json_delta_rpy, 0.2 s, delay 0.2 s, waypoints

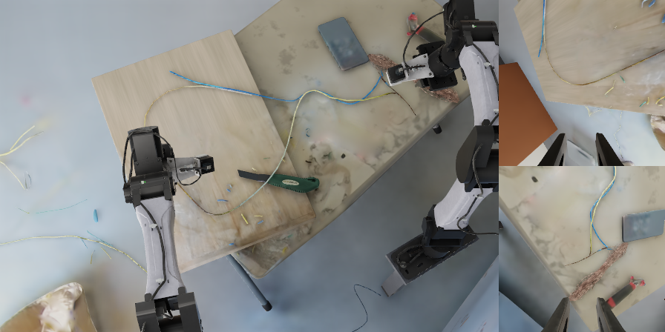R 320 -446 193, 29 11 -95, 94 -25 25, 27. L 428 153 198, 52 -25 -82, -75 32 -57, 29. Camera -113 252 1415, 33 -19 -92, -51 -86 0

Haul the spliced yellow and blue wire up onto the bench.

{"right": {"position": {"x": 0.0, "y": 0.0, "z": 5.6}, "rotation": {"roll": -0.2, "pitch": -0.3, "yaw": 0.0}, "grip": 0.30}, "left": {"position": {"x": 3.6, "y": -1.4, "z": 6.4}, "rotation": {"roll": -0.4, "pitch": -1.5, "yaw": -0.3}, "grip": 0.33}}
